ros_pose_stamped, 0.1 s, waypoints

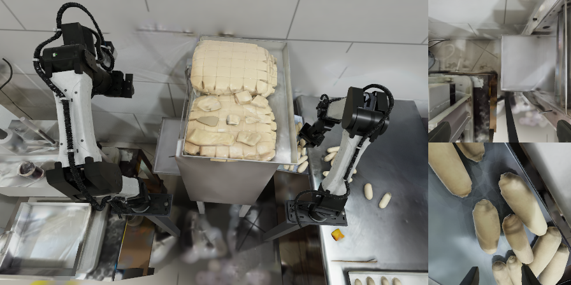R 338 -337 83, -1 23 -97, -59 -79 -18, 37. L 273 363 487, 45 2 -89, 1 -100 -2, 94. Camera -183 43 1047, 46 2 -89, 5 -100 0
right_pose: {position: {x: 0.3376, y: -0.3372, z: 0.0826}, orientation: {x: -0.945, y: 0.305, z: 0.039, w: 0.107}}
right_gripper: {position: 0.0369}
left_pose: {position: {x: 0.2728, y: 0.3628, z: 0.4871}, orientation: {x: -0.973, y: -0.005, z: -0.232, w: 0.009}}
left_gripper: {position: 0.0940}

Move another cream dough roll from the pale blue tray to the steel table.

right_pose: {position: {x: 0.3472, y: -0.3254, z: 0.0823}, orientation: {x: -0.944, y: 0.304, z: 0.037, w: 0.123}}
right_gripper: {position: 0.0383}
left_pose: {position: {x: 0.2728, y: 0.3627, z: 0.4872}, orientation: {x: -0.973, y: -0.005, z: -0.232, w: 0.009}}
